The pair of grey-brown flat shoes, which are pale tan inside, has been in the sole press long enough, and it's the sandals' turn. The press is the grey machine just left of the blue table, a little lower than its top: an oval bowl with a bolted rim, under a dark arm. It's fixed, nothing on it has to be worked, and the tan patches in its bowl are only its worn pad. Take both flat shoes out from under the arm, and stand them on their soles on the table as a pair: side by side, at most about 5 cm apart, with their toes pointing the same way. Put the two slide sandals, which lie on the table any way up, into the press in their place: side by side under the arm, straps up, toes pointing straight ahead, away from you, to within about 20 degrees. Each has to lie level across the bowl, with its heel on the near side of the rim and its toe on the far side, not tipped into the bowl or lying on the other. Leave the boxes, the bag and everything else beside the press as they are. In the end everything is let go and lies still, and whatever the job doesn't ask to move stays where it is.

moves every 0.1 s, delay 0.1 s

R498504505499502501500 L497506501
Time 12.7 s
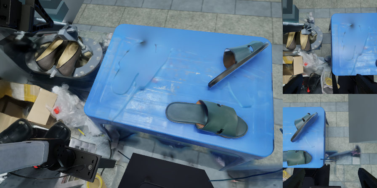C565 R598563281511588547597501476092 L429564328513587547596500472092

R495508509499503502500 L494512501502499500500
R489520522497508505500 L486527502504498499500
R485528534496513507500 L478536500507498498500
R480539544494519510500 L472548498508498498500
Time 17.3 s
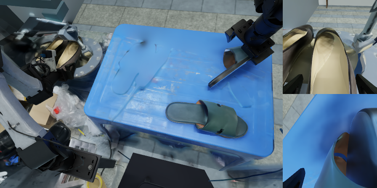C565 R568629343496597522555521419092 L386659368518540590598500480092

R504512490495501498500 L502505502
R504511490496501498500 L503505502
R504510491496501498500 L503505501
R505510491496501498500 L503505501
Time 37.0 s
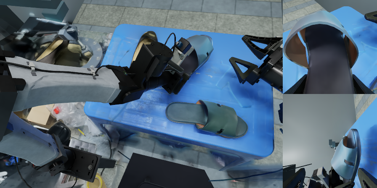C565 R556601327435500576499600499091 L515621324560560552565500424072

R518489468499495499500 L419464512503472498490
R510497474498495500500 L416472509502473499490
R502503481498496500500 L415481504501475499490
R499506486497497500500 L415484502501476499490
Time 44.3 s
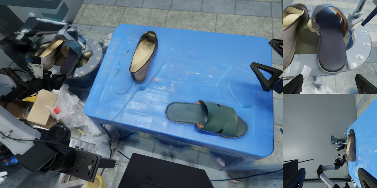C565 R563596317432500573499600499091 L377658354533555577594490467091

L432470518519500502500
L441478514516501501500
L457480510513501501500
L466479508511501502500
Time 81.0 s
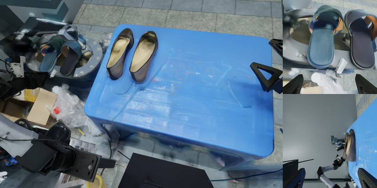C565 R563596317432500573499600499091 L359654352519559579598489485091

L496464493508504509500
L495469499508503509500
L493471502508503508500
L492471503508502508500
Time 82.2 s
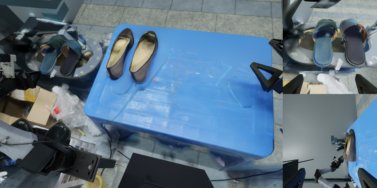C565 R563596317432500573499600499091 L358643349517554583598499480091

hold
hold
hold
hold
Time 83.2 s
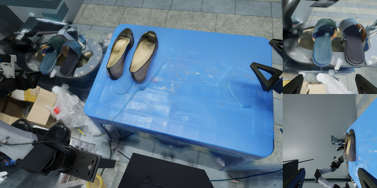C565 R563596317432500573499600499091 L358644349518554582598498480091

done
